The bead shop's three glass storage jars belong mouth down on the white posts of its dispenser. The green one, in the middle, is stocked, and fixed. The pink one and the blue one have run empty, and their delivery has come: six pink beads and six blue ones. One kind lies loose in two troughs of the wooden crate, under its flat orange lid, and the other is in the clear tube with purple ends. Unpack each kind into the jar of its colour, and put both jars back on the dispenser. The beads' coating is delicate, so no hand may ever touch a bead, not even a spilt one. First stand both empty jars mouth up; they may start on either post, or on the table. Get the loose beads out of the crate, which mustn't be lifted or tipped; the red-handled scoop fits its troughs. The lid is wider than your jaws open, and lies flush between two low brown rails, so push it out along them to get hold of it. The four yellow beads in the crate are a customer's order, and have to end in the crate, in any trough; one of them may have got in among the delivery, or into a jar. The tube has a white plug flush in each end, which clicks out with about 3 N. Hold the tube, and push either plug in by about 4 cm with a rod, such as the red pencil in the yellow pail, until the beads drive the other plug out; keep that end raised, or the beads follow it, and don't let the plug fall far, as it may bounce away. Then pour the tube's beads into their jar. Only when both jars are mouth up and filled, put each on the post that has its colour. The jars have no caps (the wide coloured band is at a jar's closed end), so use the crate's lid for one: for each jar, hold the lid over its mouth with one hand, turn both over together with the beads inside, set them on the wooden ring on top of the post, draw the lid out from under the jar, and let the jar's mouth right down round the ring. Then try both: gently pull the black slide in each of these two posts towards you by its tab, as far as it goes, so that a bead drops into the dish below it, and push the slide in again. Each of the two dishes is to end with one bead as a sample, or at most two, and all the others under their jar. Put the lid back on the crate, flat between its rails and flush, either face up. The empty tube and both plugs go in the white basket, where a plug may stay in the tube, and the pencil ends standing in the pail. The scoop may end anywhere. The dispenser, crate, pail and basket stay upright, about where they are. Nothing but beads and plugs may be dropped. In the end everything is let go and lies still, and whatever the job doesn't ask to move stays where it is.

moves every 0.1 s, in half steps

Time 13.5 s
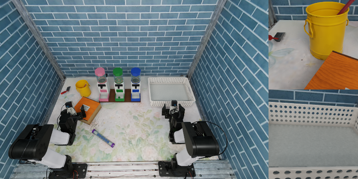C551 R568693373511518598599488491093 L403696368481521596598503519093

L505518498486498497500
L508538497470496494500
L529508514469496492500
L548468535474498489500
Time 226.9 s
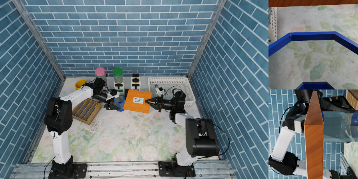C551 R519666360401501517501600499006 L482686365589542483481501402066

L499506502
L499506502
L499506502
L499506502
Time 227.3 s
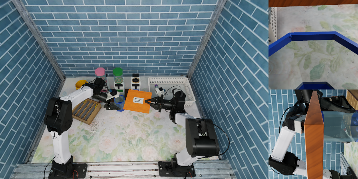C551 R519666360401501517501600499006 L482686365589542483481501402066

L499506502
L499506502
L499506502
L499506502
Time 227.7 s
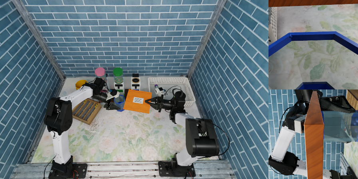C551 R519666360401501517501600499006 L482686365589542483481501402066

L500506500
L500504500
L500506500
L500506500
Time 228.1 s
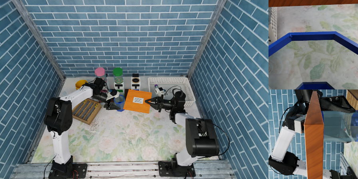C551 R519666360401501517501600499006 L482686365589542483481501402066

L500506500
L500504500
hold
hold
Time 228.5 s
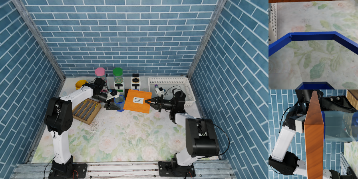C551 R519666360401501517501600499006 L482686365589542483481501402066

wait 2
R493500508502504501495 L500498500
R485500516502508501495 L497496501502500496490
R463502517501508503495 L499496502
R448502518499508502495 L500496500
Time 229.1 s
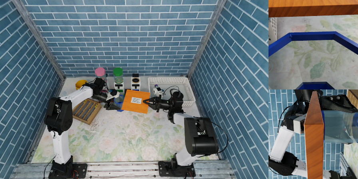C551 R515667360401501516500600500006 L481686365589542483481501402066

R440502519499506502495 L498496499
R442498522499508502495 L499496497
R452498523501510503495 L499496497
R456498523501510503495 L501496498
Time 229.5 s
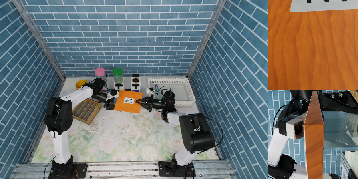C551 R505668361401501514500600499006 L481686366589542484481501402066

R464496520502508501495 L501496498
R466494519502508501495 L502496496
R476498516502506501495 L500496496
R483508515499506502495 L500496496
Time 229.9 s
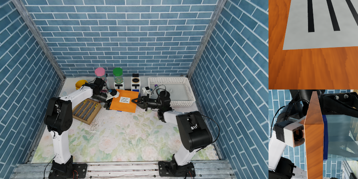C551 R499668362401500514500600500006 L481686366589542484481501402066

R495512513497506501495 L500496496
R500508511500506500495 L501496498
R501500509500506500495 L501496498
R501500507500506500495 L501494498
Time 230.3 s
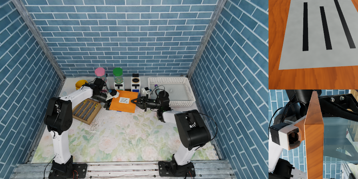C551 R498669362401500514500600499006 L481686365589542483481501402066

R503498510507506499495 L502492505507500499490
R503498510512506498495 L504490512514500497490
R503494510521506496495 L505484519521500496490
R504492510526506495495 L506478522528500494490
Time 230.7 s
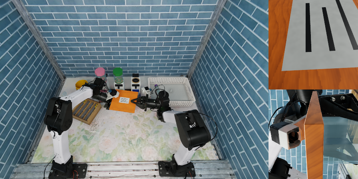C551 R498669363401501514501600505006 L482686367590541485481506402066

R504486510533506494495 L508470527537500494490
R506480511538506492495 L509460532544500492490
R507472514547506491495 L509448536553500491490
R508464512551506491495 L509438541559500492490
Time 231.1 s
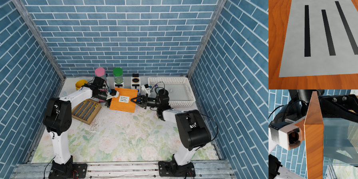C551 R498668364401501514504598520006 L483685370591539490481519404066

R511462511553506491495 L509434541564498491490
R511464511554506490495 L509432541564498491490
R511466511554504490495 L509432542566496492490
R511466511554504490495 L511430543567496490490
